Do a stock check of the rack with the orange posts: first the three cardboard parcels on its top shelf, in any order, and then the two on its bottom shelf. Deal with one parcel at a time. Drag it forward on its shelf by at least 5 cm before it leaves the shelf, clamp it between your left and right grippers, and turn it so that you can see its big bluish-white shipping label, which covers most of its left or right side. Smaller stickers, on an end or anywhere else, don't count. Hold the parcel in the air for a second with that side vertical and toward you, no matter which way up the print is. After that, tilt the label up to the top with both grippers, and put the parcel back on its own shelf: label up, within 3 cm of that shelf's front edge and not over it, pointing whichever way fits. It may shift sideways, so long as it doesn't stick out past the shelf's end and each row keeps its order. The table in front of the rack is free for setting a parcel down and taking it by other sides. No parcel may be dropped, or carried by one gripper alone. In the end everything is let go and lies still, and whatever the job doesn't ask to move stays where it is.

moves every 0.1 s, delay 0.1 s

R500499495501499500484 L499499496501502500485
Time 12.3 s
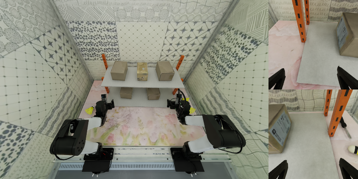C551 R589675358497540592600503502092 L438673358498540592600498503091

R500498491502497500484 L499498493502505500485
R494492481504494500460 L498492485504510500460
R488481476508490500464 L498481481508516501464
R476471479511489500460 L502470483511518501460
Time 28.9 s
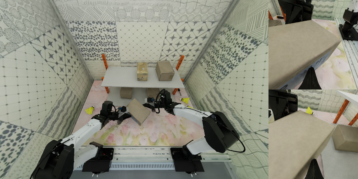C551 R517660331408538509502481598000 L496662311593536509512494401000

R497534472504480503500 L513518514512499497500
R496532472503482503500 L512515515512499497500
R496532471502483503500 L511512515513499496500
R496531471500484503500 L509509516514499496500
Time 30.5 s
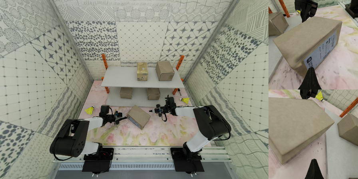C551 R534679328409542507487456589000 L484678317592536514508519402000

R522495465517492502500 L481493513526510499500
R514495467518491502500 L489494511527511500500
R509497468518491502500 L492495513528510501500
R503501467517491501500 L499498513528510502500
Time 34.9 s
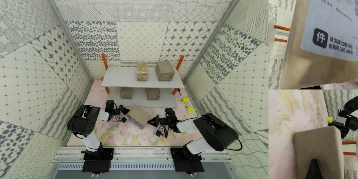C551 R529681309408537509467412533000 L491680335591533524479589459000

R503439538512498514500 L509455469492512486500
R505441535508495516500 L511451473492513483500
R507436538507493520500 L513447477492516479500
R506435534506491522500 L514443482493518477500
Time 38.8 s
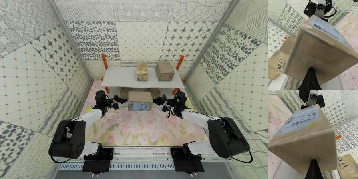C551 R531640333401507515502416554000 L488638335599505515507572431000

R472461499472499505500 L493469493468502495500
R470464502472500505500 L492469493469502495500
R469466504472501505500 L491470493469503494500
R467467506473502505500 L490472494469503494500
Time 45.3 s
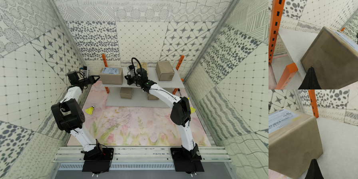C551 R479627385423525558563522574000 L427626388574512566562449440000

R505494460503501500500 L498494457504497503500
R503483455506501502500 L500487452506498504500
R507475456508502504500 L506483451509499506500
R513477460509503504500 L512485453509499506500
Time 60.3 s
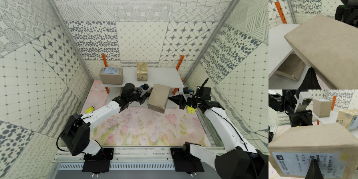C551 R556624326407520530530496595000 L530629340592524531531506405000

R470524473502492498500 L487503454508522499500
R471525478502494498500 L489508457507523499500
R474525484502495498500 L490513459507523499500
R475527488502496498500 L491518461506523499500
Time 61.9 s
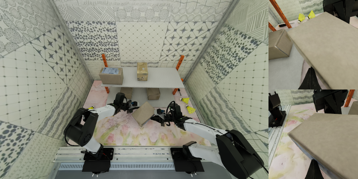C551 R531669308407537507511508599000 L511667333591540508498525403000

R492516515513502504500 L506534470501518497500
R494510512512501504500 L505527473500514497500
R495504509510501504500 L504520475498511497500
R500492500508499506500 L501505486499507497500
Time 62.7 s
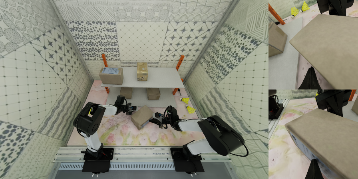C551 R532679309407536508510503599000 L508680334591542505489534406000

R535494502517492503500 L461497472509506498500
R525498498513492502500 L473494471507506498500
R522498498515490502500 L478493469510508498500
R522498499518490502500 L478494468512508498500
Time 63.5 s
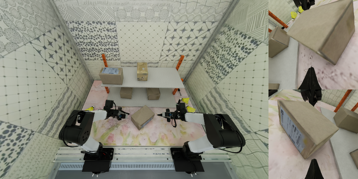C551 R550678321408535516502462593000 L489679325591540510484556419000

R503500508525491499500 L497500468518509500500
R498503511526491498500 L501504468518508501500
R493504513526492498500 L506504469519509501500
R489505514526493498500 L509504472519508501500
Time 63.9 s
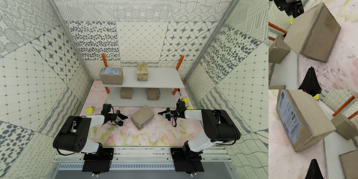C551 R552681326408536518493441581000 L487680317591539511478570432000

R484503517527493497500 L514505475519509501500
R482502518526494497500 L516506479518508501500
R486500515520496497500 L513505485514506501500
R488499513517497498500 L511504489512505500500
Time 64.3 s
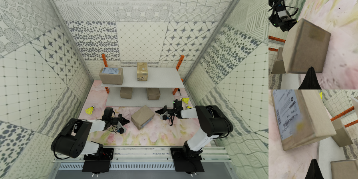C551 R547684331408535519484424563000 L491682309592538509472581449000

R489499511514497498500 L510505491509504501500
R489501509512497499500 L509507489507504501500
R490502506509498499500 L508506489506503501500
R492501505508498499500 L506507489505502501500
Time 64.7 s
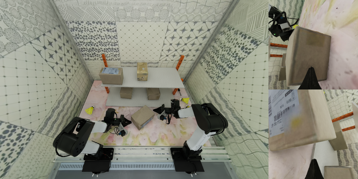C551 R543685335409535521480416551000 L495682308593536508470587462000

R494500503506498500500 L504506490503502501500
R495500503505498500500 L504506490502502502500
R494501501505498500500 L504506490502502502500
R493501501505498499500 L505508489502503502500
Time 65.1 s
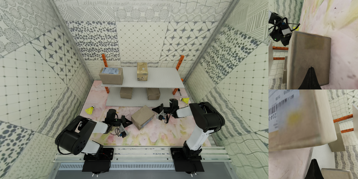C551 R541685337409535521478414546000 L497682307593535508469589467000

R495501499503498500500 L503508490
R498500499 L500508491
L499506492
R500500497 L498506491497500501500
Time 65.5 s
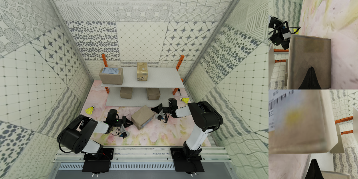C551 R540685338409535521477412542000 L498682307593535507468590471000

R500500497 L498506491496499502500
R500500497 L498507491496499502500
R500500497 L499506492496500501500
R500501496 L499502496
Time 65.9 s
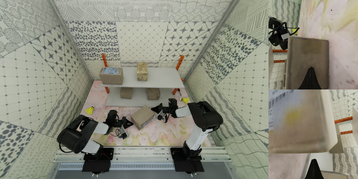C551 R540685338409534522477412541000 L498684305593536507467590470000

R500501496
R500501496
R500501497
R500500497
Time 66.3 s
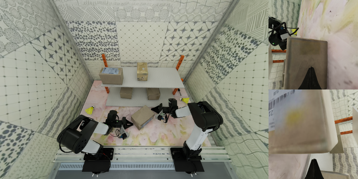C551 R540685338409534521477412541000 L498684305593536507467589469000

hold
hold
hold
hold
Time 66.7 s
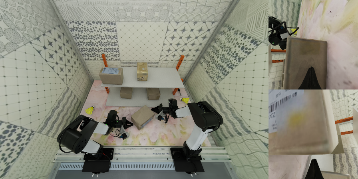C551 R540686337408534521477412542000 L498684305593537507467589468000

hold
R498500498500501499500 L500499501499500499500
R496500496 L499497503497500499500
R491500492 L503497508498499499500
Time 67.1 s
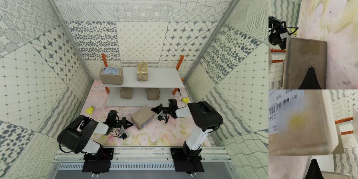C551 R540686336408534520477413543000 L498684304593537506467589468000

R486497492503501497500 L507497513499498500500
R483495491503501498500 L512494520502498499500
R483493491504500499500 L515493524504497499500
R489488487501498502500 L510483526508498497500
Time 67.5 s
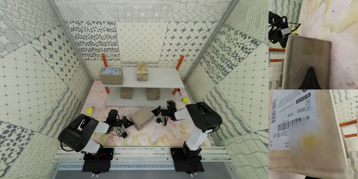C551 R536687331409536519475414545000 L499684306593537506468588464000

R490483478497493504500 L507471531513498495500
R491466473496491508500 L500454538514497493500
R492449470497490511500 L497438543514497490500
R493432476500490515500 L495425552516497486500
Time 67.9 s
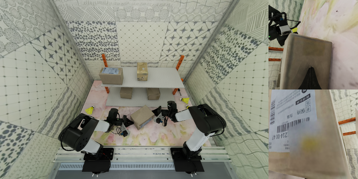C551 R537684331410536523477414546000 L499681309593536506469587461000

R491447477499488514500 L499439540514500488500
R490442481500487516500 L499443536510502486500
R489447484497485518500 L500445529507506484500
R488441490497483521500 L499439533506508480500
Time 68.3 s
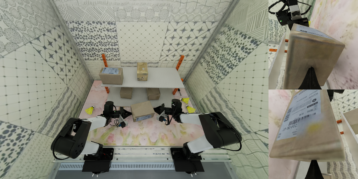C551 R538670330407527524486412546000 L495666322596525515481592466000

R489445494500483520500 L501446528507508482500
R489452497503484517500 L503457517506509484500
R491465498505487512500 L505470505506508489500
R492473498507491508500 L506478501506507493500
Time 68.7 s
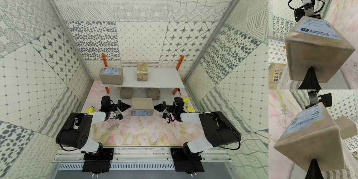C551 R536660329402512513496414551000 L493655331599510513495594466000

R493477501509494505500 L506483500506505496500
R494480503510496503500 L506488500506504498500
R494484504509498501500 L507493500505502499500
R493487506509500501500 L507497500504501500500
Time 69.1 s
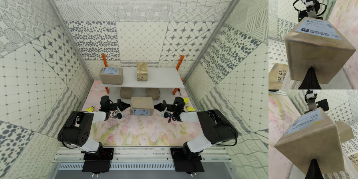C551 R536657328401508509498414551000 L493653331599506511498594467000

R493488506508501500500 L507498500504501500500
R493489506508501500500 L507498500504500500500
R493489506508501500500 L507498500504500500500
R493489506508501500500 L507499500504501500500
R493489505508501500500 L507498500504501500500
R493489505508501500500 L507498500504501500500
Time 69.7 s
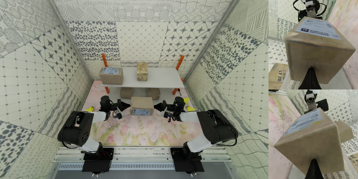C551 R536657329401508510498414550000 L493653332599506512498594467000

R493489505507500500500 L507498499504501500500
R494490503506500500500 L507498498503502500500
R494491500505499501500 L507499497503502500500
R494492499505499501500 L507499497502503500500
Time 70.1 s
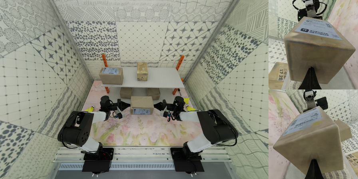C551 R536656330401508512499412548000 L493653332599506513499595468000

R494492498505498501500 L507499497502503500500
R494492498504498501500 L507499496502503500500
R494492497504498501500 L507499496502503500500
R494492497504498501500 L507499496502503500500
R494492497504498501500 L507499496502503500500
R494492497504498501500 L506499496502503500500
R494492497504498501500 L506499496502503500500
R494492497504498501500 L506499496502503500500
R493490496504497501500 L507496496502504500500
R493489494503496501500 L508494496502504499500
R495481493499495502500 L512485496499504499500
R496473491495494503500 L516476496495504498500
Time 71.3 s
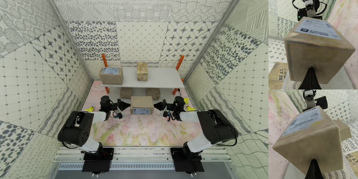C551 R536656331401508513499412548000 L493653333599506514499595468000

R500462492488495503500 L520464496488503497500
R503456492483495504500 L522455497483503497500
R505455492477496504500 L524453497478502496500
R506459492472496504500 L525455497474502496500
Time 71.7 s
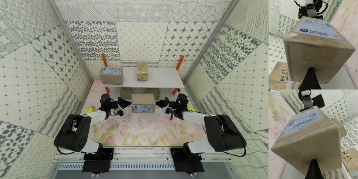C551 R538646332401507514503417555000 L496644333599505514501591458000

R508464492469497504500 L528459497471501496500
R509466492468497505500 L529459498470500497500
R511468492467498505500 L531460500470499497500
R511468492467498506500 L533461502471498496500
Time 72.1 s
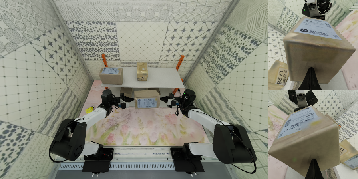C551 R544634334402506519510433573000 L502634335599506515505576436000

R513469493468498506500 L535464505471497496500
R513469492468498507500 L537467508472496496500
R514474494468497508500 L538467510473496496500
R514478495468497509500 L539468512475495495500
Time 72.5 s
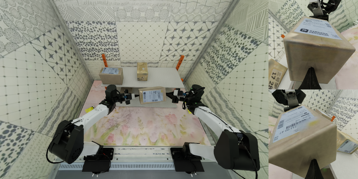C551 R552624339405507529523455586000 L510625337598508518511555417000

R515480496469497510500 L541470514476494495500
R516479496469497511500 L543470517477493495500
R507485492476494510500 L534475514483494495500
R507486494477493511500 L534476516484493495500
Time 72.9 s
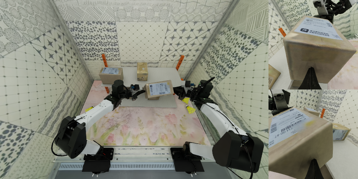C551 R563617344409509540537478590000 L521619342597510521517532407000

R508487496477494512500 L537477517484492495500
R507486497480493512500 L537475516488494495500
R509486499482495511500 L538475516489494494500
R509488503482496511500 L539475517489493493500
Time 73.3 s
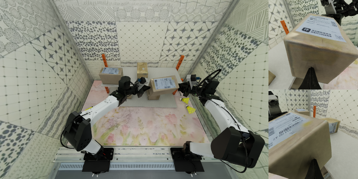C551 R571614350412510547547497588000 L530616348595514528526515405000

R510488505483497511500 L539475517490494493500
R512489509485497511500 L542477518491494493500
R512489511486497511500 L543478519491494493500
R514487516488498511500 L546480520491494493500
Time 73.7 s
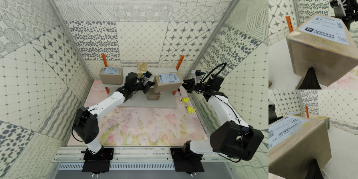C551 R580611357416511553554512583000 L539613356592515536536501407000

R505489507491496509500 L537484510494497494500
R504491508492496508500 L537489510495497495500
R505491513494496508500 L539492512495497495500
R510491518494497508500 L545493517495497495500
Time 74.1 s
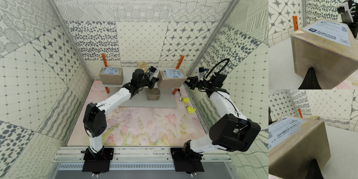C551 R588611364419511558559523577000 L547611365589516544545493411000

R511498522494498508500 L546502518494498496500
R510501524495498507500 L545508517494498497500
R507500523497498506500 L543511514495499497500
R503508519498497505500 L539520510496500498500
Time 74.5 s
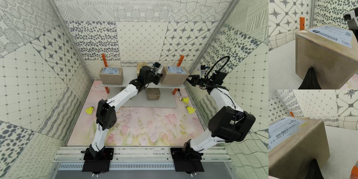C551 R597614374423512563563534570000 L555612376584516552554487417000

R499516515498497504500 L536528506497501498500
R493513509500495504500 L531524500498503498500
R489511503501493503500 L526514492500505498500
R486509498502492503500 L522500485503507496500
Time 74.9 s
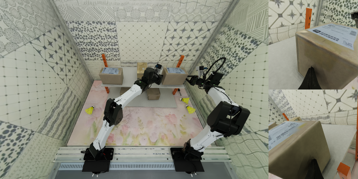C551 R602621380427513567566539564000 L560622384580520556559483421000

R485510495501492503500 L519495483504507496500
R487513495500492503500 L517500485503506497500
R491509495501493502500 L510501491502505498500
R494505496501494502500 L504500496502503498500
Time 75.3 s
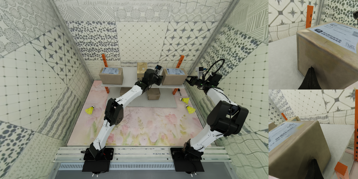C551 R602623381427512567566538565000 L560624384580519557560483422000

R496504496501494502500 L500501498501503499500
R500504496501495501500 L496502499501502500500
R503504497501496501500 L492503500
R506504497501496501500 L490504500500501501500
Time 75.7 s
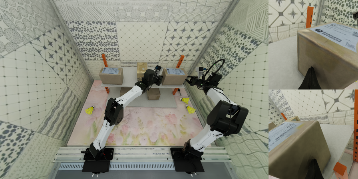C551 R603623381427512568567537565000 L560624385580518557560483422000

R508504498500497501500 L489502501
R510504499 L487494503502500500500
R510504499 L487482504504500499500
R512504499500499500500 L484478505505499498500
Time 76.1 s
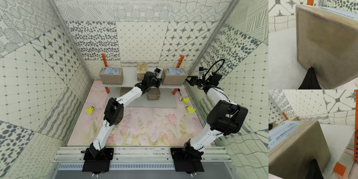C551 R603623381426512566565537567000 L560632384580523555559482422000

R513504500 L482477505505499498500
R514504500 L481477505505498498500
R513505500 L484474506506498497500
R513505499 L486474507506498497500
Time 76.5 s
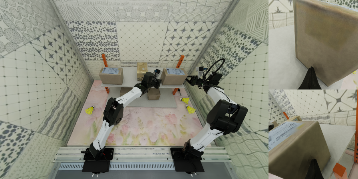C551 R603623381425512565564536568000 L559633382581525554559481421000

R512505499 L486473508506498497500
R512505499 L486473508506498497500
R512504500 L486473508506498497500
R512504500 L488475507506498497500
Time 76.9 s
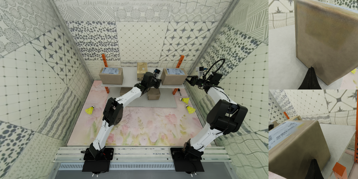C551 R604623381424512564564536568000 L558632383581524554559481421000

R510504500 L492480505505498498500
R505503500 L497489501504499499500
hold
L501505501
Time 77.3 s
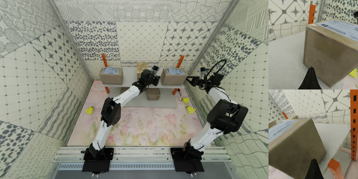C551 R606624381425512565565537567000 L555625384580519557559484421000

L501506501
L501505501
L500505501
L500505502
L500505502
L500505501
L501505501
L500505501
R500499494501502499500 L499505494
R501498487502503499500 L498504487
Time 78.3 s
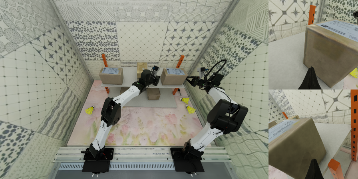C551 R606624381425512565564537567000 L555626385580519557560484421000

R502498473503505499500 L496500473500498500500
R503492461505508498500 L496485460503497498500
R503483460507508497500 L497469458506497496500
R499478460509507495500 L495468458507497495500
